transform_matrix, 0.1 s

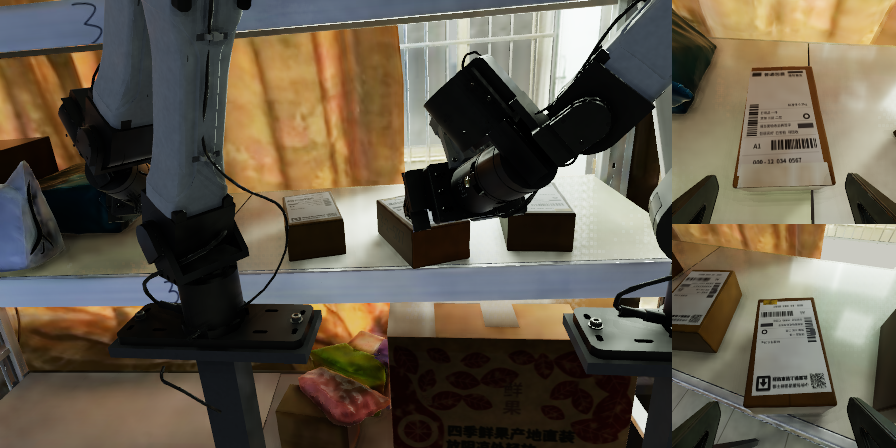R 180 -12 90, 79 36 -49, 41 -91 -2, 92. L 239 391 82, 84 13 -52, 15 -99 1, 91. Camera -416 8 296, 92 18 -35, 17 -98 -8
right matrix: 0.454 0.406 0.793 0.180 0.186 -0.914 0.362 -0.012 0.872 -0.017 -0.490 0.090; gripper: 0.092
left matrix: 0.516 0.155 0.842 0.239 0.086 -0.988 0.129 0.391 0.852 0.006 -0.523 0.082; gripper: 0.091

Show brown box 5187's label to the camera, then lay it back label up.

right matrix: 0.464 0.400 0.791 0.180 0.204 -0.917 0.344 -0.018 0.862 0.002 -0.507 0.082
left matrix: 0.509 0.151 0.848 0.240 0.078 -0.989 0.129 0.392 0.857 0.000 -0.515 0.085; gripper: 0.092
